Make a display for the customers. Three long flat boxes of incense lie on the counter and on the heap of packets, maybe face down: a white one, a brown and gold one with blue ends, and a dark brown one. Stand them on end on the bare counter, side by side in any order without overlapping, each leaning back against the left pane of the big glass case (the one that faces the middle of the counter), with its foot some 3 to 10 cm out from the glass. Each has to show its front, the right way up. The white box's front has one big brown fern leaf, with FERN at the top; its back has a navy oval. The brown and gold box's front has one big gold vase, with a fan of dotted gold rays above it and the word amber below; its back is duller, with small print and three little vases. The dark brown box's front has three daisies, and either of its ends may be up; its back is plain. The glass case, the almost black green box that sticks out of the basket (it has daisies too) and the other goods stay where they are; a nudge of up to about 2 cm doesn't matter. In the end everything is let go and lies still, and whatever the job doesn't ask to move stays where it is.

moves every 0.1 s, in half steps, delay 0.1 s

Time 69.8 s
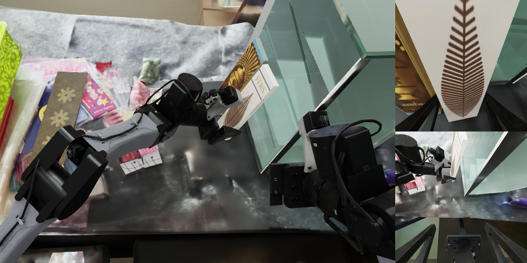C562 R566648307500585553599495509091 L556698361593534517518500402077

L500502498
L500502496
L500502496
L500502496
R500500502 L492490501500498500500
R501498506502500500500 L483478506500496502500
R502498504 L479468506500496500500
R500498504 L478458502
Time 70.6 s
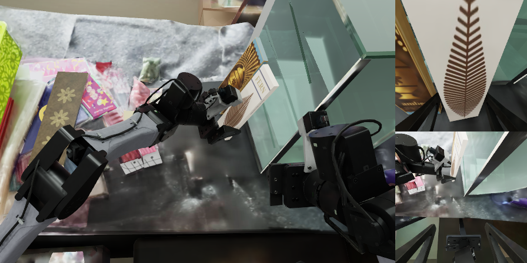C562 R566648307500585553599495509091 L555698362592534517519499402077

L476444498502498496500
L475430493507498495500
L471416493509496493500
L471404493511496491500
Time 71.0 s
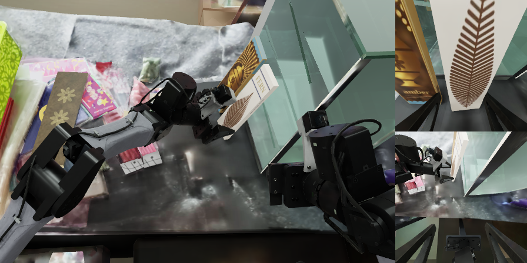C562 R566648307500585553599494510091 L552701362591537518521497402077

L470400495511496491500
L470402495513498489500
L473408485513498489500
L478416476513500489500
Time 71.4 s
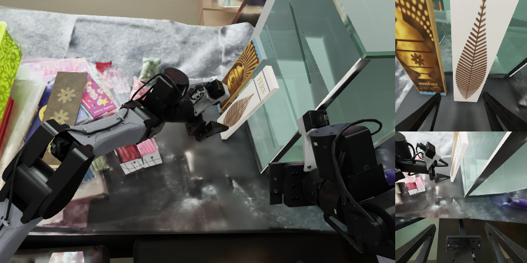C562 R566648308500584554599495509091 L546696362590537521524497403077

L490422477513502489500
L500424484513502489500
L503426490513502489500
L503430490511502489500
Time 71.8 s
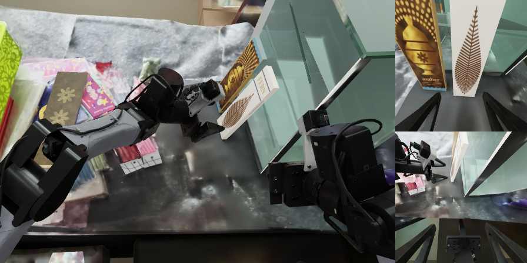C562 R566648308499584554599495509091 L544695361590537521524497403077

L503440488511502491500
L505450488509502493500
L505450488509504493500
L505450488509504493500
L505450488509504493500
L505450488509504493500
L505450488509504493500
L505450488509504493500
L505454488509502495500
L505468490507502495500
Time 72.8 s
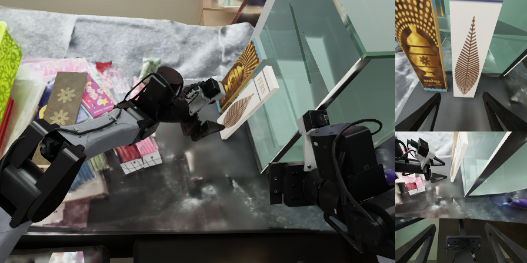C562 R566648308499584554599495509091 L544691361591536522524498403077

L505488494
L502506496
L503512494
L501512494
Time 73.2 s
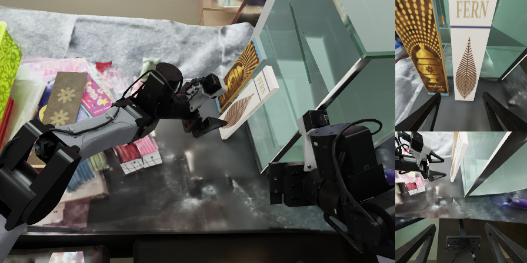C562 R566648308499584554599495509091 L544687361592533523524500403077

L501512494
L500510496
L502506498
L502506498
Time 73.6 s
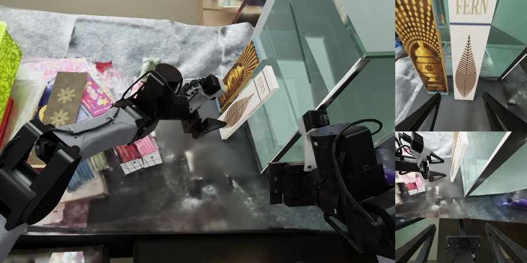C562 R566648308499584554599495509091 L544688361591534523524500403077

L502506498
L502506498
L502506498
L488486503491492505500
L471464509485482511500
L447454511476472520507
L429450509469464527507
L403464508462456534507
L378488510454450540500
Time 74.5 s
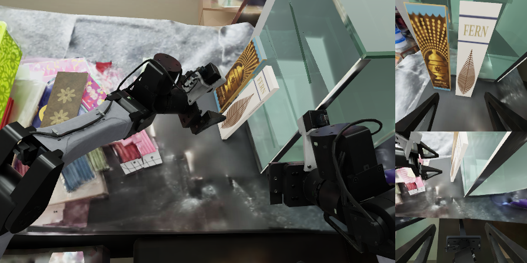C562 R566648308499584554599495509091 L539678360587540529534495406084

L358504510449446543505
L345510504447444545500
L338504496449444545500
L335494485451444543500
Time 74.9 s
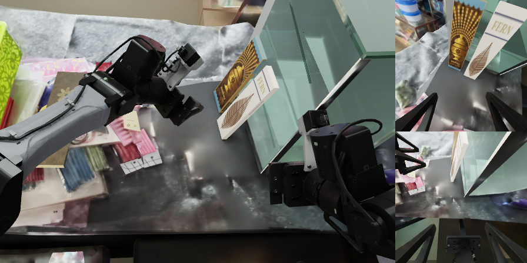C562 R566648308499584554599495509091 L520674362570561537556485419090

L328486474454444542500
L325486466454444542500
L317488459454442542500
L316490451454442542500
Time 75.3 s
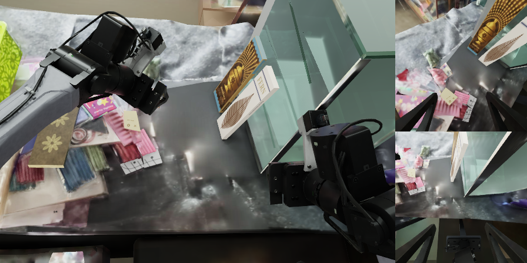C562 R566648308499584554599495509091 L494669360546580539580482442090

L315492441453442544500
L314492433451442543500
L324498430452446541500
L335504427452450539500
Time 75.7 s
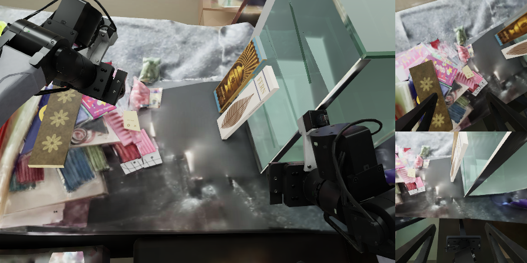C562 R566648308499584554599495509091 L473667357525591534593487466090

L360512430456458536500
L384512436461464532500
L423512448469476525500
L450510461476486520500
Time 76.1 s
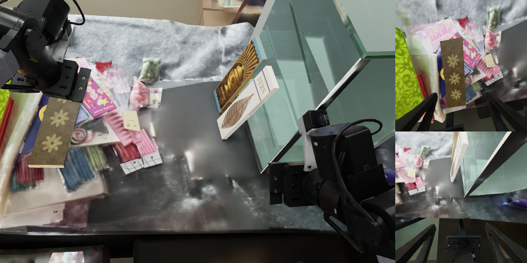C562 R566648308499584554599495509091 L454666351507597524599496487090

L469512469480492514500
L474512475483494512500
L482512480485498509500
L488512483487500507500
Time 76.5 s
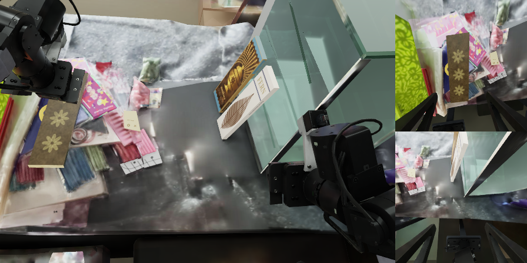C562 R566648308499584554599495509091 L452666349504598521599498489090

L490512483487500507500
L488514483487500507500
L488514481487500507500
L488514481487500507500
L488514481487500507500
L488514481487500507500
L488514481487500507500
L488512483487500507500
L489512485489500505500
L491510491491500505500
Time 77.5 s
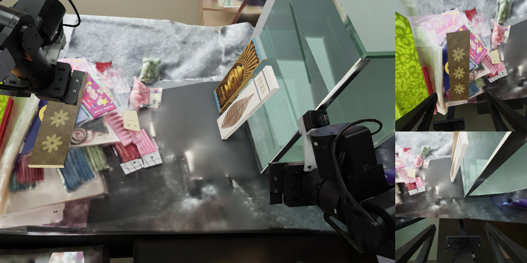C562 R566648308499584554599495509091 L452666348504598519599498489090

L492510495494500503500
L492510497494500503500
L494508499496500504500
L494508499496500504500
L494508499496500504500
L494508499496500504500
L494510499496500504500
L494508499
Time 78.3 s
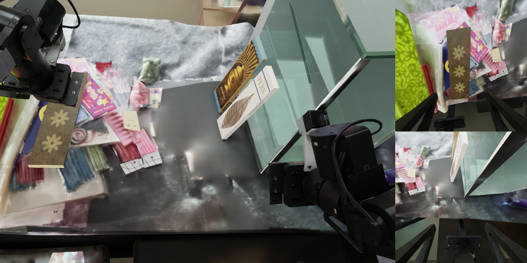C562 R566648308499584554599495509091 L451666347503598518599499490090

L494508501
L494508501
L496508502
L496508502
L495516506502500502500
L495524508508500501500
L495542508506500501500
L497544514510498499500
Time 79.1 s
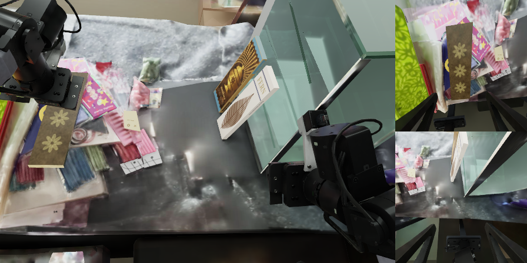C562 R566648308499584554599495509091 L451671346502599515599500490090

L498540524516498498500
L497542528516498498500
L497550530514498499500
L497556532512498499500
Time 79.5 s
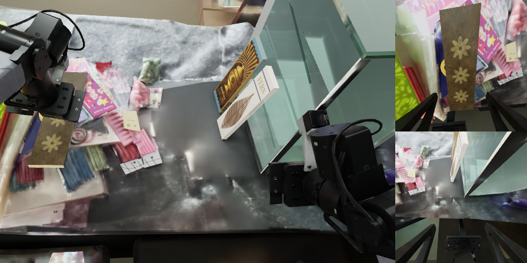C562 R566648308499584554599495509091 L450681346501599513599500490090

L497556530510498499500
L497556528510498499500
L499554526508498499500
L500556524506500499500
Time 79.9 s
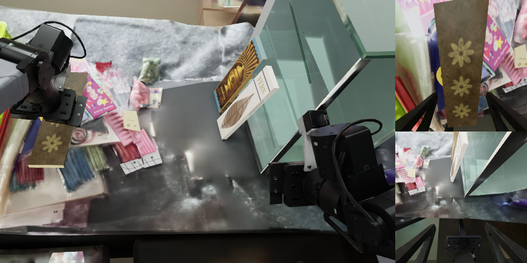C562 R566648308499584554599495509091 L450689347502599515600500490090

L500550524
L500550520
L498542516
L499536514
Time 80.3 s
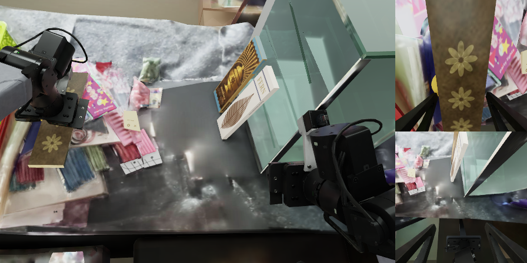C562 R566648308499584554599495509091 L451694349502599517600500490090

L499528512
L497526510
L497526506
L497526506
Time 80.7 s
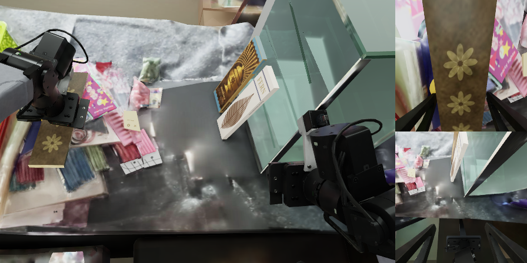C562 R566648308499584554599495509091 L451695350502598518600499490090

L496516504500498500500
L496506504
L496506504
L496506504
L496506504
L496506504
L496506504
L498506504
L500506502
L500506502
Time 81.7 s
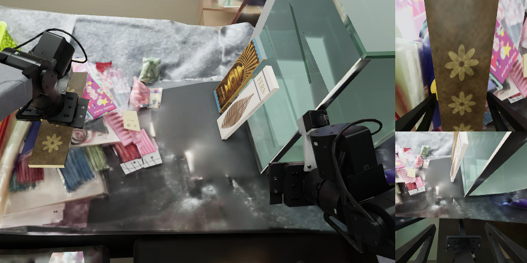C562 R566648308499584554599495509091 L450695350502598518600499491090

L500506502
L500506502
L500506502
L500506502
L500506502
L500506502
L500506502
L500504502502500500462
L500504502502500500462
L500506500500500500480
L500504498500500500480
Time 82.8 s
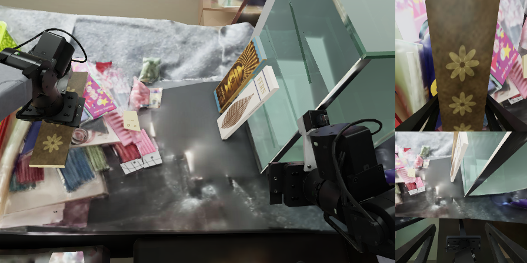C562 R566648308499584554599495509091 L450695351502598519600499491074

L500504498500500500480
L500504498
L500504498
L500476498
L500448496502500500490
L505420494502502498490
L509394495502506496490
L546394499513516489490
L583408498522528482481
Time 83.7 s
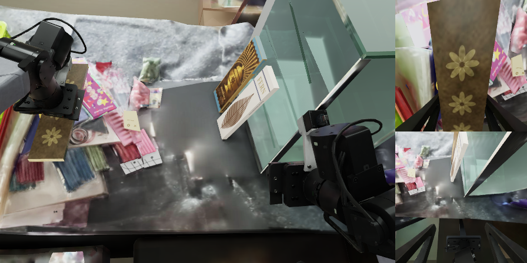C562 R566648308499584554599495509091 L451687353503598522600499491064

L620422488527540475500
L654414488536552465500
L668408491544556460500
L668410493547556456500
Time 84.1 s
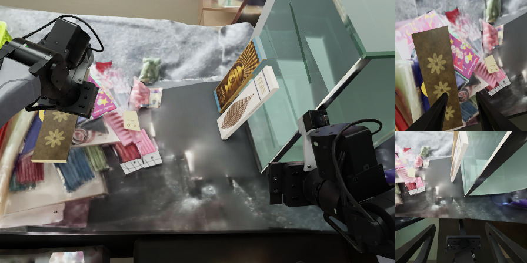C562 R566648308499584554599495509091 L468681352517594530596491472053

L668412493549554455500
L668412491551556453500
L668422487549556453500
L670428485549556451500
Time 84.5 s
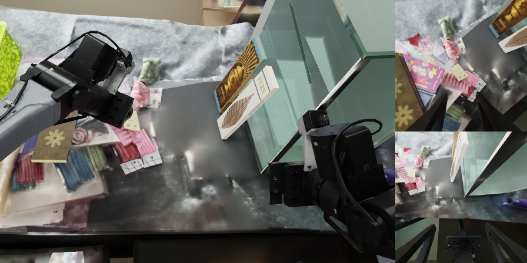C562 R566648308499584554599495509091 L487680351537586537586484452053

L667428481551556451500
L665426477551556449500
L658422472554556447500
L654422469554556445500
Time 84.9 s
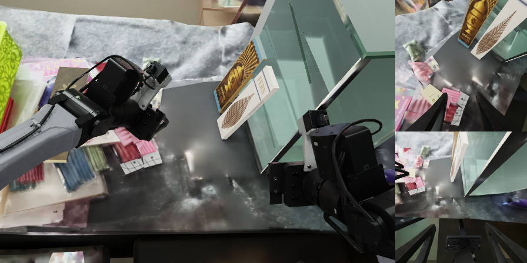C562 R566648308499584554599495509091 L508679348559570539569480431053

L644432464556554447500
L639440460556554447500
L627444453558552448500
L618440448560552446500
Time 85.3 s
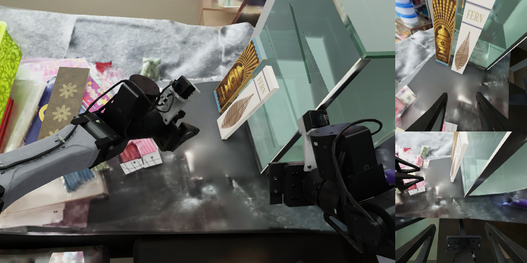C562 R566648308499584554599495509091 L526678344579549536549483415053

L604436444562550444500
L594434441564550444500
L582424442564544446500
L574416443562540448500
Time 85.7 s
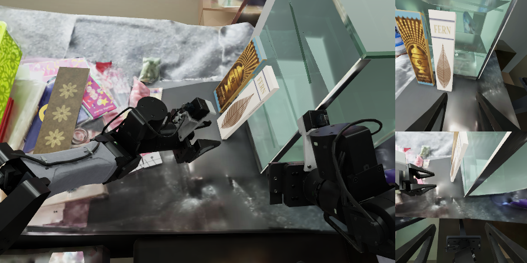C562 R566648308499584554599495509091 L539679340593525528530494405053

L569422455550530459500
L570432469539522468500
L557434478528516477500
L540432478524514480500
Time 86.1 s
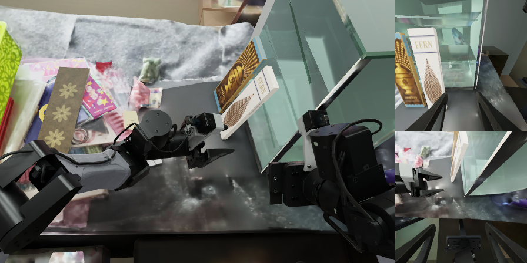C562 R566648308499584554599495509091 L548678337598507521520507402053

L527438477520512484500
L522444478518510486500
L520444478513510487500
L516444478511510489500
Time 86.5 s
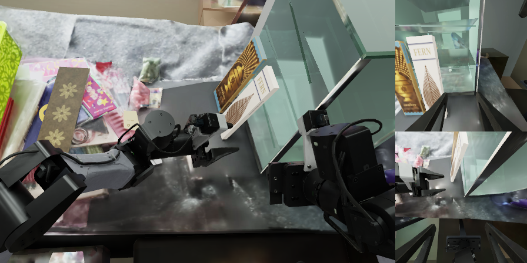C562 R566648308499584554599495509091 L548676337598505520520508402053

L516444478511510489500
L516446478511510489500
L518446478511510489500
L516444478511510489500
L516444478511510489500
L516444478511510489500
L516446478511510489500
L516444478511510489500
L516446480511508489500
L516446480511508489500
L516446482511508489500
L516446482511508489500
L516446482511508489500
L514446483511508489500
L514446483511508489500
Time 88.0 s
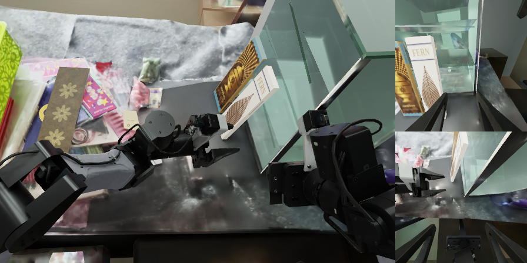C562 R566648308499584554599495509091 L549676337598505520519509402053

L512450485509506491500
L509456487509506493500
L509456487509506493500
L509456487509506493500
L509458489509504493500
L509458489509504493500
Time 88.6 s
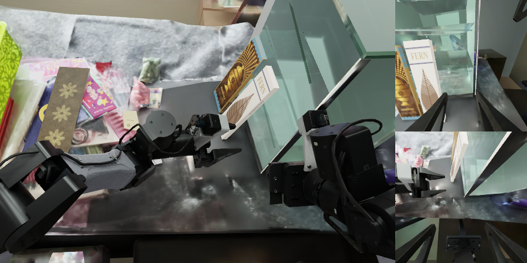C562 R566648308499584554599495509091 L550675336598504518518509402053

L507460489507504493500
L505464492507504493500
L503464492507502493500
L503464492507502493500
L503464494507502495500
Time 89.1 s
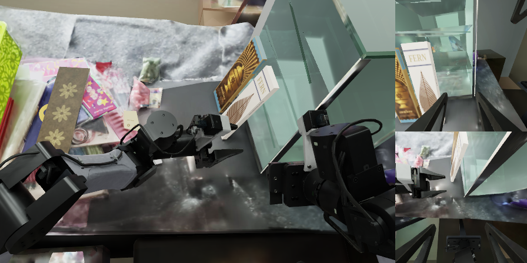C562 R566648308499584554599495509091 L550674335598503518517510402053

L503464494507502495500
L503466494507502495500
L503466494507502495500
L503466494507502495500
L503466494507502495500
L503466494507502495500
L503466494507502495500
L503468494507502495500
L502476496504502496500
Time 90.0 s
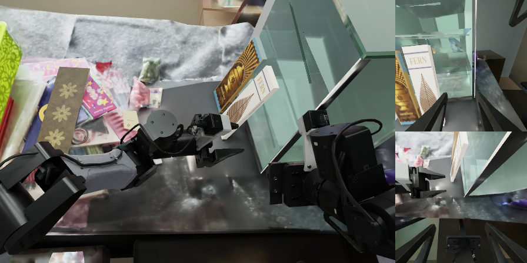C562 R566648308499584554599495509091 L551671335599501517517511402053

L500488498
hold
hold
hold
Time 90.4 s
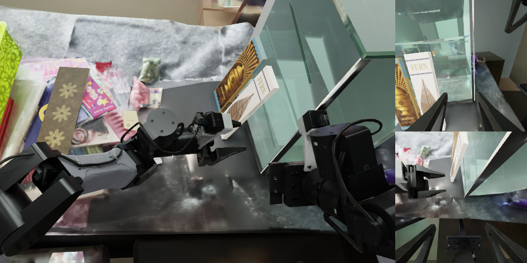C562 R566648308499584554599495509091 L551670335599500516516512402053

L494498503491494507507
L487496507481486512507
L476490516472478521513
L470496523461472528509
L451522531450464537512
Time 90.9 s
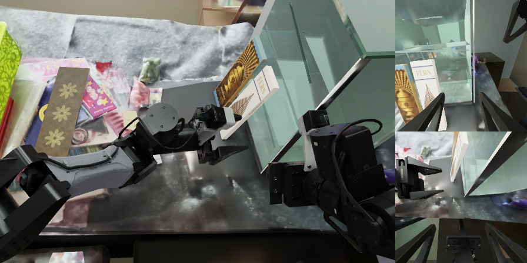C562 R566648308499584554599495509091 L550663334598502519519510402066

L438546538441460544508
L419560542439456548511
L405562543437452550508
L383560546439448550511
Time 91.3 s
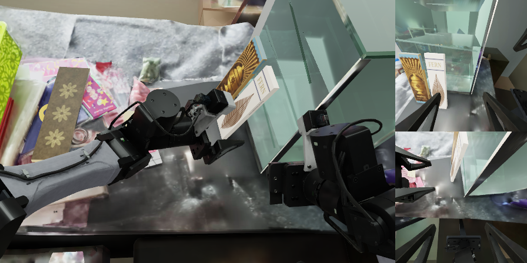C562 R566648308499584554599495509091 L543660336593522529531495405080

L367558547441446550507
L353558539443444550507
L346560531443444550500
L335560521443444548500
